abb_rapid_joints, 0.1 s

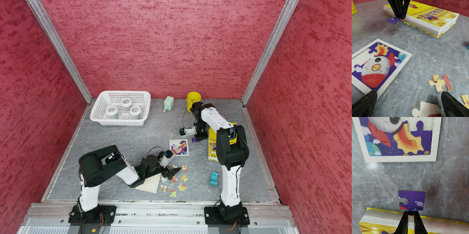R joints 15 118 95 -69 0 -78, 374 -204 60, -4 -1 -100, 100 6 -4, 8. L joints -55 115 32 59 3 -2, 249 -63 19, 49 -77 -41, -83 -55 5, 93. Camera -118 -66 866, 63 0 -78, 1 -100 1
T_ROB_R: MoveAbsJ [14.8,118.4,95.4,-68.7,-0.2,-78.1], vmax, fine, tool0;
T_ROB_R: g_MoveTo 7.7;
T_ROB_L: MoveAbsJ [-55.2,114.6,32.5,58.6,2.7,-2.1], vmax, fine, tool0;
T_ROB_L: g_MoveTo 92.9;

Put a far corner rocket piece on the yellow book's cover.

T_ROB_R: MoveAbsJ [8.5,115.6,90.9,-66.2,0.4,-85.5], vmax, fine, tool0;
T_ROB_R: g_MoveTo 1.0;
T_ROB_L: MoveAbsJ [-55.1,114.9,32.6,56.5,3.5,-2.7], vmax, fine, tool0;
T_ROB_L: g_MoveTo 93.1;
